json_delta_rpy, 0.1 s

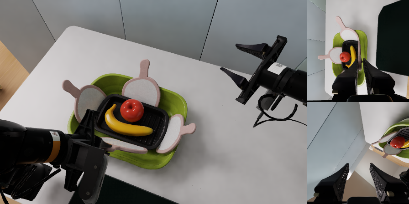R 405 -123 299, 44 85 -28, -80 23 -55, 58. L 111 95 218, 38 -32 -86, -92 -7 -38, 12. Camera 24 -58 700, 44 17 -88, 35 -94 0

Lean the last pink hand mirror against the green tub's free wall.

{"right": {"grip": 0.59}, "left": {"position": {"x": -2.1, "y": 1.4, "z": -1.6}, "rotation": {"roll": 0.5, "pitch": 0.2, "yaw": -0.6}, "grip": 0.00}}
